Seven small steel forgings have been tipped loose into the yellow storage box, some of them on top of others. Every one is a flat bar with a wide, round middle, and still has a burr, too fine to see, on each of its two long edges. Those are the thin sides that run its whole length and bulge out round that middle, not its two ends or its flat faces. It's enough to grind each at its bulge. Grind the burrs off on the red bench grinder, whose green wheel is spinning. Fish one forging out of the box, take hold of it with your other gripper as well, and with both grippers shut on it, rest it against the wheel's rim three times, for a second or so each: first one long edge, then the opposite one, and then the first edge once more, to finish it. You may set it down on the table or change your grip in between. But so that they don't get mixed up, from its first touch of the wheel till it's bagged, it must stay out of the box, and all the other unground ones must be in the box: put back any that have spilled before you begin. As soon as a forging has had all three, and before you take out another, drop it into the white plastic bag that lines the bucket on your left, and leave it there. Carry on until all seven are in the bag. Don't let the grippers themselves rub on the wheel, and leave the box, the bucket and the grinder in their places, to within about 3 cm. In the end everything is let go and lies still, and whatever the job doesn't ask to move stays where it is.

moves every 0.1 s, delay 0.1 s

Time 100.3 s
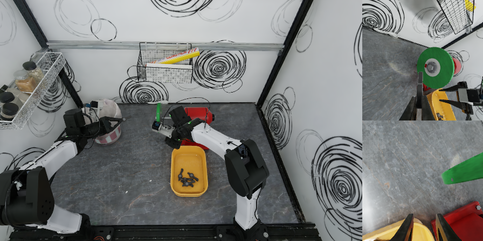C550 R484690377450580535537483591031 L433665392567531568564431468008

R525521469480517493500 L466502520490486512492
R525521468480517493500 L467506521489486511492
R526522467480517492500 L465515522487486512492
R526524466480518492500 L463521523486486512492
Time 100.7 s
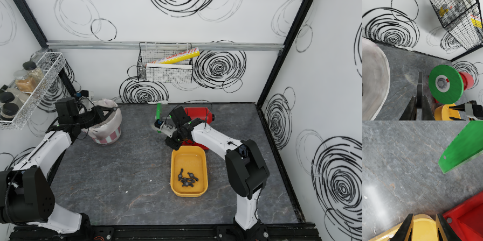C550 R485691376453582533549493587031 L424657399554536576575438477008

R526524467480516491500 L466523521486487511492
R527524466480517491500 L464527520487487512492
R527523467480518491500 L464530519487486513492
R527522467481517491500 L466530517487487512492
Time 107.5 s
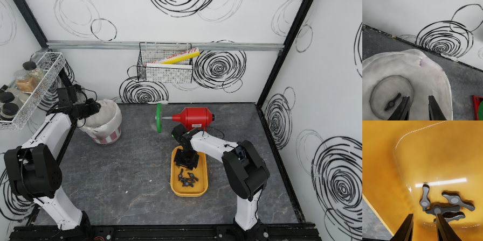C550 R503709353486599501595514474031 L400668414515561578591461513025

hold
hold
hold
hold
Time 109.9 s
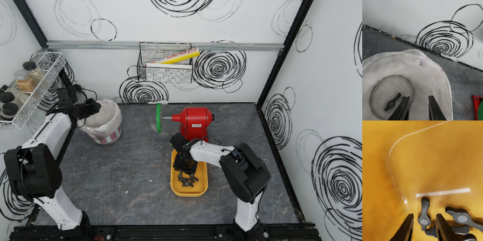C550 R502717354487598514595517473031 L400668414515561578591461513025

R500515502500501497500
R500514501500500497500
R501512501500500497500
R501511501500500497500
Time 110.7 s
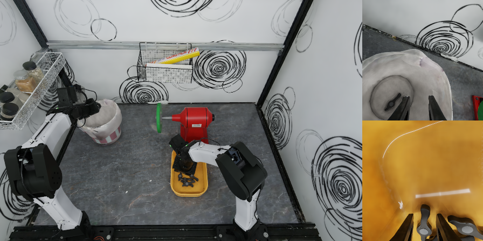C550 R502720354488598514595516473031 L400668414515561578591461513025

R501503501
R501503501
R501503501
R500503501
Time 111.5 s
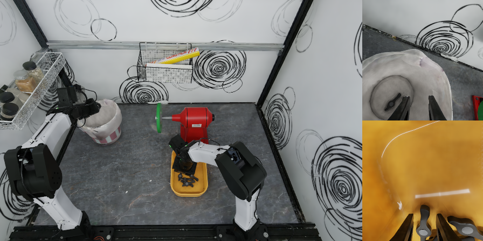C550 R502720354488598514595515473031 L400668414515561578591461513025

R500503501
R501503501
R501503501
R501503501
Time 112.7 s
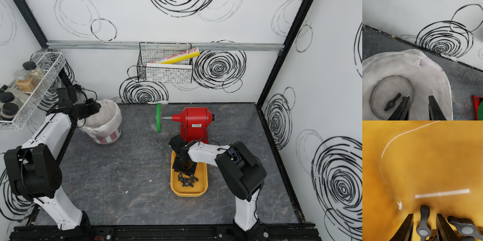C550 R502720354488598514595515473031 L400668414515561578591461513025

R501503501
R501503501
R501503501
R501503501
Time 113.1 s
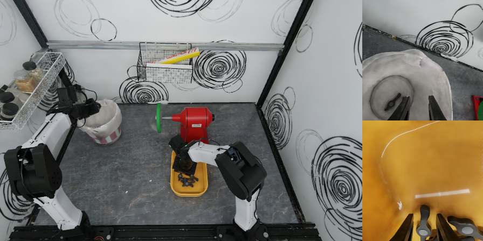C550 R502720354488598514595515473031 L400668414515561578591461513025

R501503501
R501503501
R501503501
R500503501
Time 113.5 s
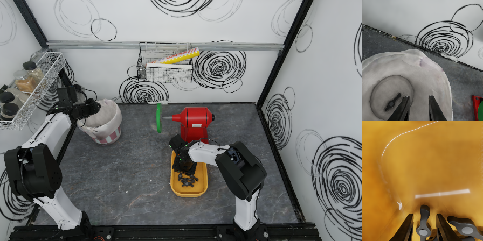C550 R502720354488598514595515473031 L400668414515561578591461513025

R501503501
R501503501
R501503501500501499468
R501503501500501499468
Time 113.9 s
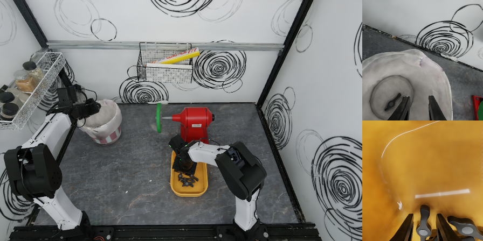C550 R502721354489598514595515473022 L400668414515561578591461513025

R500502500500500500487
R500501500500500500488
R500501500500500500488
hold
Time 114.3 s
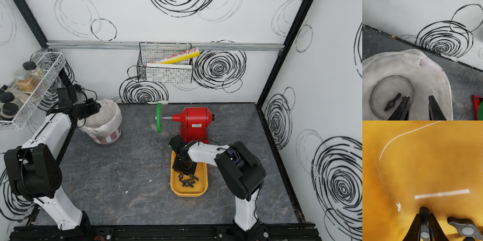C550 R502721354489598515595515473012 L400668414515561578591461513025

hold
R500500500
R501493499
R501486498
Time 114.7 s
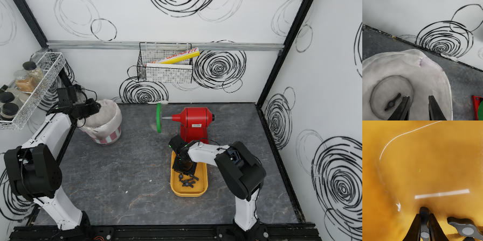C550 R502721354489598515595515473012 L400668414515561578591461513025

R503479499499504499490
R503473500499508499490
R503473502500515499490
R503476503500521499490
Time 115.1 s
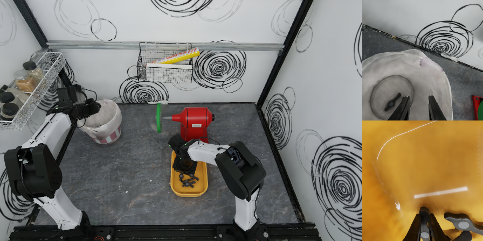C550 R503719354492599513594512469012 L400668414515561578591461513025

R504480504501525498490
R503482505501528498490
R503486506502527498490
R504491505501526498490
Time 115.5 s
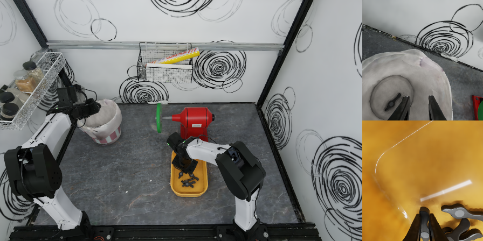C550 R504717355497599514587509451012 L400668414515561578591461513025

R505501504500520498490
R503508503500514498490
R502508503501508499490
R500505504502504501490
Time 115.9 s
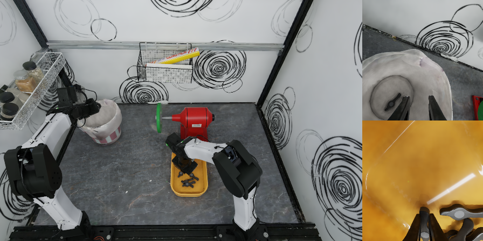C550 R505719356503599514575507434012 L400668414515561578591461513025

R499500503502502501490
R500498502
R501497501501501500514
R501497501501501500512
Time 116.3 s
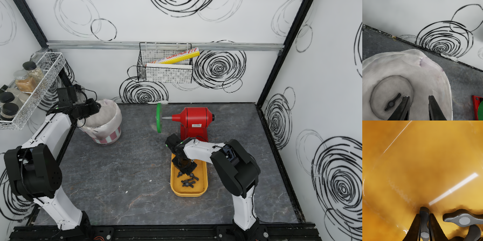C550 R505721357503599514573508432012 L400668414515561578591461513025

R501497501501501500510
R501497500
R501497500
R501497499
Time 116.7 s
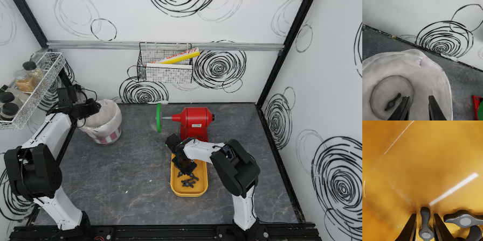C550 R505721358503599515572508432023 L400668414515561578591461513025

R500493499
R501489498
R501481498500498500500
R500472497500495500500
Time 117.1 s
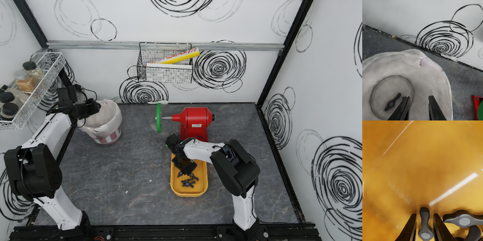C550 R506721357504599514572507431023 L400668414515561578591461513025

R499471499500488500500
R497474501500481500500
R498482501499475499500
R499487500497472498500
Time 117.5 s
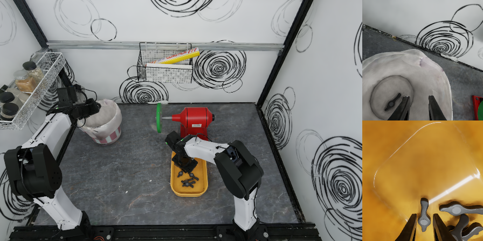C550 R506716357504599515578506438023 L400668414515561578591461513025

R499488500497470499500
R497489500497469500500
R498492500496468500500
R498492500496468500500
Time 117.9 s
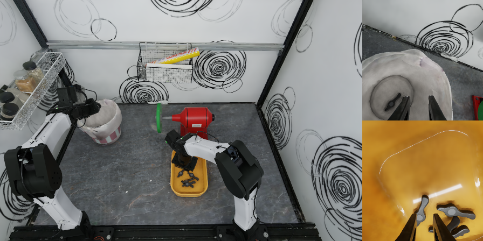C550 R505714356504599514592502461023 L400668414515561578591461513025

R497492502496468501500
R497494501496468501500
R498496500496476501500
R497497499497484501500
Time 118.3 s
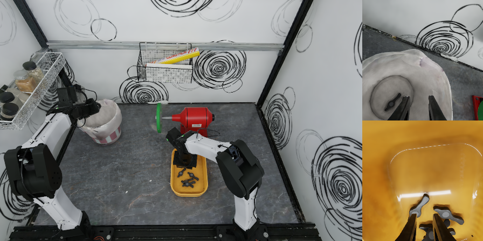C550 R505713357502599513599500485023 L400668414515561578591461513025

R497498499497491502500
R497498500498495502500
R496498500498497503500
R497498500498498503500
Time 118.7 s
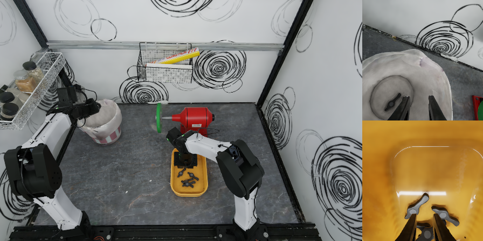C550 R505713356501599512600499497023 L400668414515561578591461513026

R497498501498498502500
R498498501
R498499500
hold
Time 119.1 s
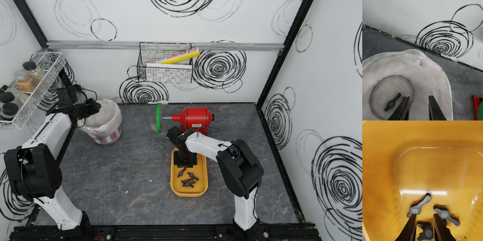C550 R504712356499599510600501499023 L400668414515561578591461513026

hold
R501500500499492500500
R501500501499484499500
R501499501499477499500
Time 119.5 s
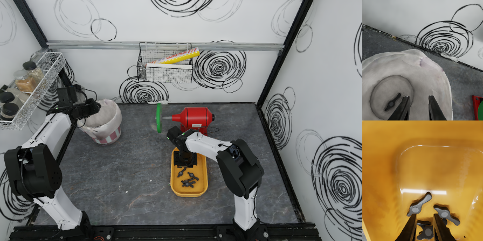C550 R504712356499600509600501503023 L400668414515561578591461513026

R500499502499474500500
R500498501499472500500
R500498501499471500500
R500498500499470500500
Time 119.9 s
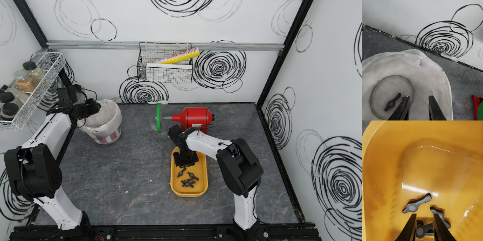C550 R504712356497600508596501527023 L400668414515561578591461513026

R500499500499469500500
R500499500498469501500
R500499500498469501500
R500498500499470502500
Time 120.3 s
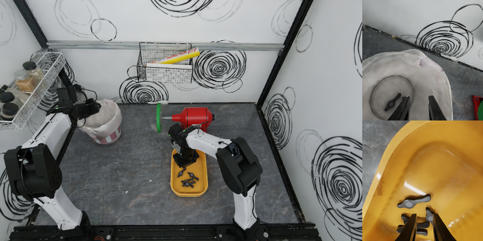C550 R505711356495600505585501553023 L400668414515561578591461513026

R500498499499470502500
R500498499499470502500
R499498500499469502500
R499498500499469503500
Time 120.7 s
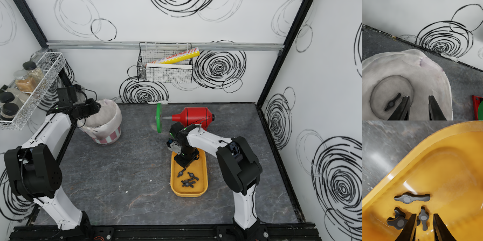C550 R505711356493600503566503575023 L400668414514561578591461513026

R499499499498469503500
R499499498498470503500
R499498498498470503500
R499498497498470504500
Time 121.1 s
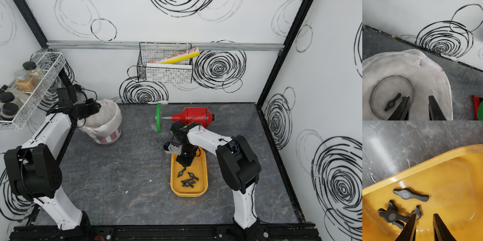C550 R506711356491600500542504591023 L400668414514561578591461513026

R499498497498469504500
R499499497498469505500
R499499497498470505500
R499499496499470505500
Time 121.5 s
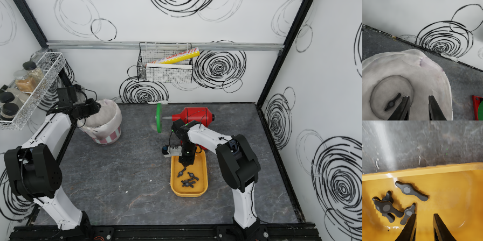C550 R506710356488599496513505599023 L400668414514561578591461513026

R499498496499470505500
R499498496499470505500
R499498497498470506500
R499499497498470506500
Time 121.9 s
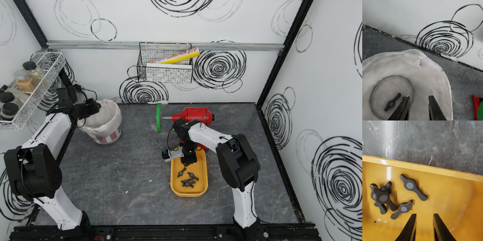C550 R507709356486599493485504599023 L400668414514561578591461513026

R500499495498470506500
R499498494498470506500
R499498494498470506500
R499498495498470506500
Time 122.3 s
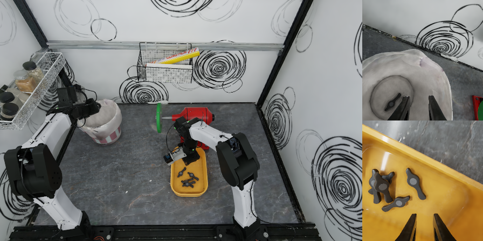C550 R507709357484598490457503590023 L400668414514561578591461513026

R500499494498470507500
R500499493498475506500
R500499493498479505500
R499499493498486503500
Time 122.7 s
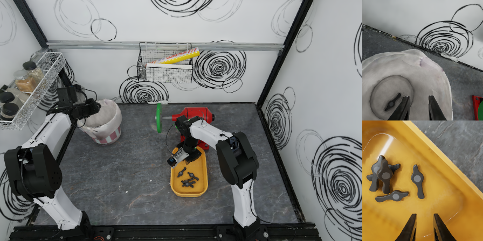C550 R508709357483598487437499577023 L400668414514561578591461513026

R499499493497491502500
R500500493497496501500
R500500493496498501500
R500500493496499501500
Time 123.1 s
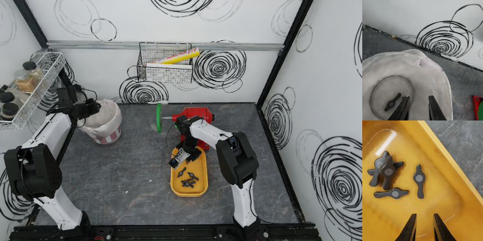C550 R508709357482597486428497569023 L400668414514561578591461513026

R500500493496500501500
R500500494497500501500
R501500496
R501500498
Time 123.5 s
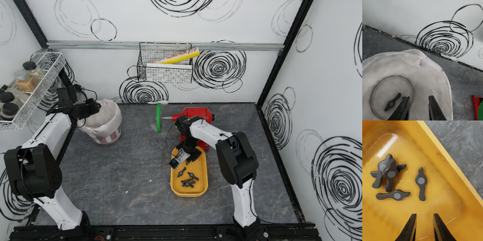C550 R508708356481597483427498569023 L400668414514561578591461513026

R501501498
hold
hold
hold
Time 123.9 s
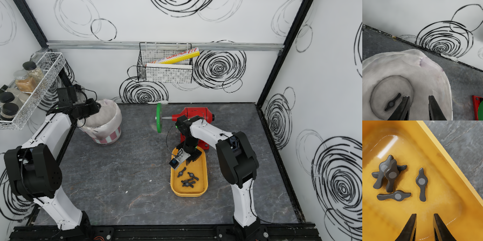C550 R508708356481597482427498569023 L400668414514561578591461513026

hold
hold
hold
hold
